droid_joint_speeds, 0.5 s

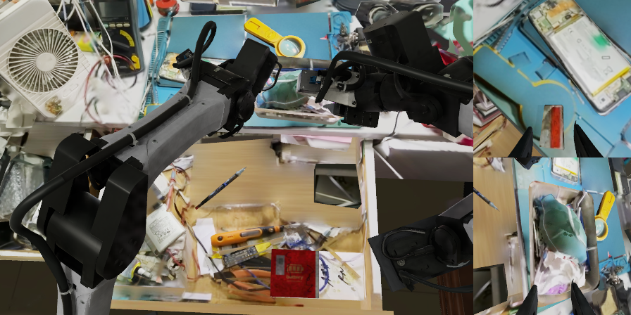R joints 14 66 38 -24 -10 -51, 291 -206 105, 55 32 -77, 81 -44 40, 31. L joints -49 132 101 -46 -32 -66, 388 1 30, 54 20 -82, 36 -93 1, 39. Camera -3 5 700, 37 -3 -93, -30 -95 -9

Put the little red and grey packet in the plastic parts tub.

[0.00, 0.00, 0.00, 0.00, 0.00, 0.00, 0.67, 0.00, 0.05, -0.01, 0.01, -0.01, -0.01, 0.56]
